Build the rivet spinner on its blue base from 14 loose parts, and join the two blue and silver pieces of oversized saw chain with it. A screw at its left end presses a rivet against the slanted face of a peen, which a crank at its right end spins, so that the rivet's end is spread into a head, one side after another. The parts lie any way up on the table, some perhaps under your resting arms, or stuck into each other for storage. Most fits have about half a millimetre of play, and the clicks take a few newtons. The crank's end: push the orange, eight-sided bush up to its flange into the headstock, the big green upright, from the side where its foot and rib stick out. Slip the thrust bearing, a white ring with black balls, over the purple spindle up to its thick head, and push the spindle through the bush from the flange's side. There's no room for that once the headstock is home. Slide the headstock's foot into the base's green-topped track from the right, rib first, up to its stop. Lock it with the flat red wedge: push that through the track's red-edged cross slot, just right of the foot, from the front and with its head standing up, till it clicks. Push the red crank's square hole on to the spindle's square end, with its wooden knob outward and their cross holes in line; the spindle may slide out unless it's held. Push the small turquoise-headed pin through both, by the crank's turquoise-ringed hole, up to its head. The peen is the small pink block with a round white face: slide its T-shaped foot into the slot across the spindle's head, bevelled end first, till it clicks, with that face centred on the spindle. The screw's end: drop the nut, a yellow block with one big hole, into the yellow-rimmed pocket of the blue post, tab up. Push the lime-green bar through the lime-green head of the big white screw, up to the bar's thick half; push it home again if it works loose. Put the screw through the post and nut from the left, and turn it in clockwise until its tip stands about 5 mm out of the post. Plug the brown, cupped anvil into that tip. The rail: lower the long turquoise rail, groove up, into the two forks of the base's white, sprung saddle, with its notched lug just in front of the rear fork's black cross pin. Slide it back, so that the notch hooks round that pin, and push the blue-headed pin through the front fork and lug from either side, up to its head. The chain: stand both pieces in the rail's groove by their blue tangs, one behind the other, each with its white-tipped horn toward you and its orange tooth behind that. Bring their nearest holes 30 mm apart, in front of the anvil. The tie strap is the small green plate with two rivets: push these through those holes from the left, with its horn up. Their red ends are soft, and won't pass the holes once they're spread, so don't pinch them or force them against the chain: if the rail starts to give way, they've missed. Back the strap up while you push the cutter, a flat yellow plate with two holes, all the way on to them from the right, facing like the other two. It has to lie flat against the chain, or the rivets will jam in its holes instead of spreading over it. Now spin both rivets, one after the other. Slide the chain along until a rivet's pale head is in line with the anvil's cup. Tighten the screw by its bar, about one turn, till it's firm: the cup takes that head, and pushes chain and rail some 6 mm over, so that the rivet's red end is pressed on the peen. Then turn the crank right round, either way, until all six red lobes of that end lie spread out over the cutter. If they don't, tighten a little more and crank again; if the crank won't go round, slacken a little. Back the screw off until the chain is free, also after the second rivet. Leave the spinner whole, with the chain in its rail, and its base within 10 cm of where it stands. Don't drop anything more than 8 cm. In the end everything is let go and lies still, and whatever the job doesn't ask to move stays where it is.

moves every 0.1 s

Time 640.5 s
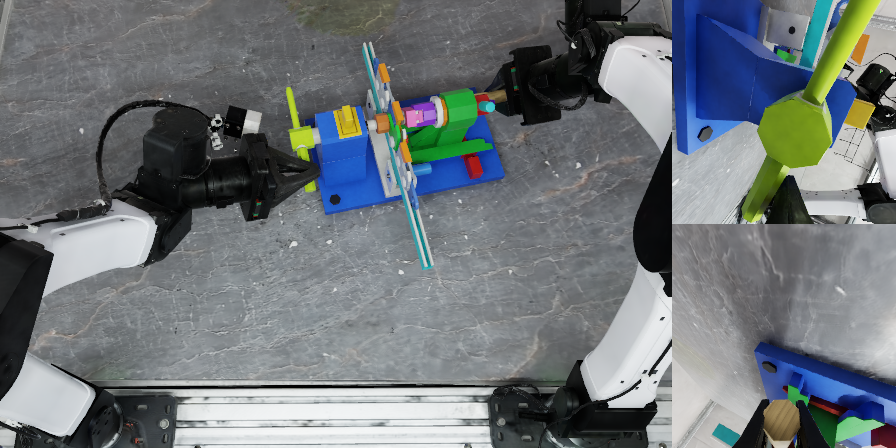C571 R552694364457585529518539410020 L488680329591534525526408531000

R505508481496500497500
R505506481495500498500
R505505482496499498500
R504505482496499498500
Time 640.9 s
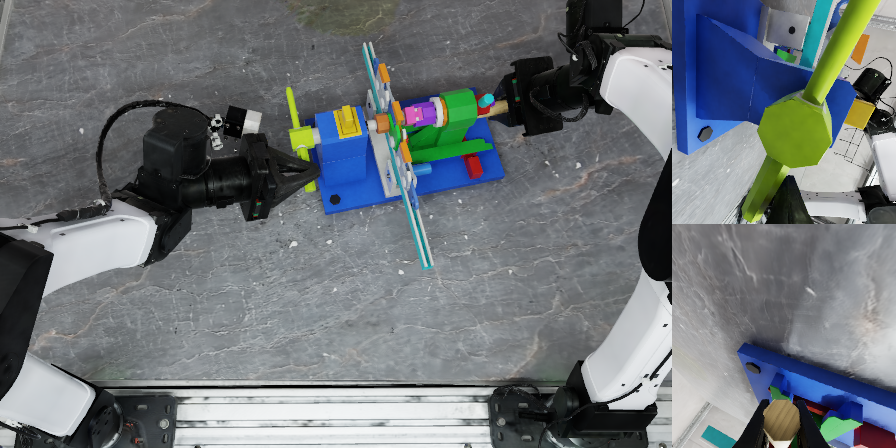C571 R552696360457586528518538409020 L488680329591534525526408531000

R502504485496499498500
R502502490497499498500
R502502493497500499500
R502502493497500499500
